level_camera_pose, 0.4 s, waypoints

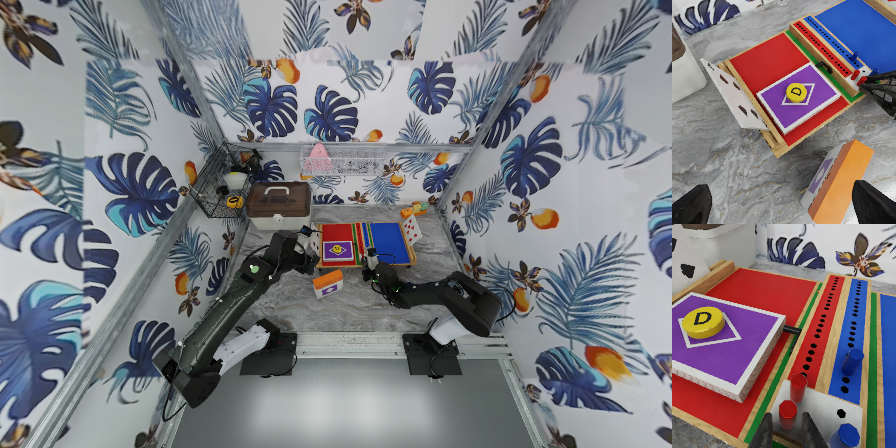R 135 793 436, -38 37 85, 91 0 41, 19. L -97 629 370, 37 68 63, 86 0 -51, 89. Camera 899, 1 78 63, 100 -1 0
R534698359462537585591500541019 L476657342537568563586500449089

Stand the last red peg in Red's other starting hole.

R533697359462535586592501540019 L476657342537568563586500449090
